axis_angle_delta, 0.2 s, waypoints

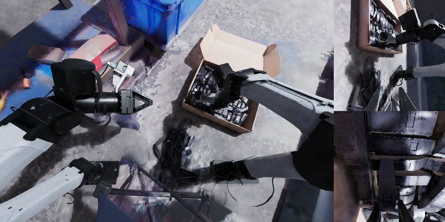R 267 -235 39, -8 -2 -100, 90 -42 -6, 24. L 228 60 242, 18 -86 -48, -28 -51 81, 26. Camera 87 -1 610, 29 -1 -96, -1 -100 0

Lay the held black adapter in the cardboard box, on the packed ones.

right position: 0.0 -0.3 0.2; rotation: -0.93 0.00 -0.36 1.1; gripper: 2.9
left position: 0.0 0.0 0.0
